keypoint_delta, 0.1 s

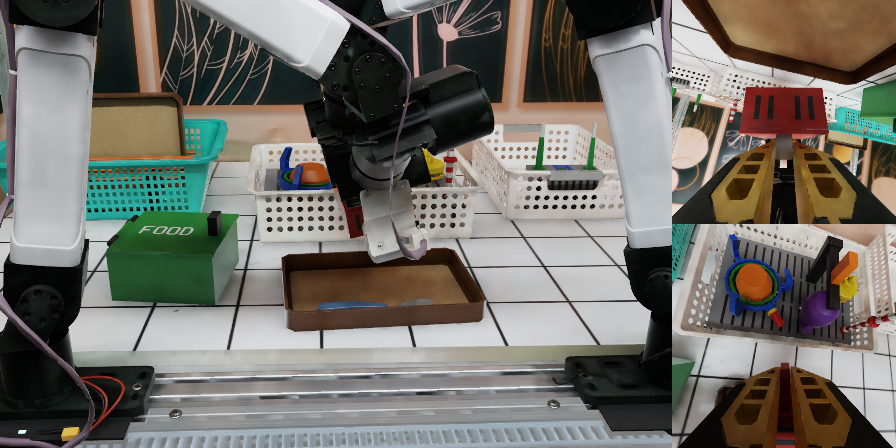R 23 260 894, 7 79 60, 97 -21 15, 9. L 40 259 779, -2 52 85, -97 21 -15, 14. Camera 403, 0 37 93, 100 0 0

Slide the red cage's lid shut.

R501504495510502495493505493 L503505494511494503485499499
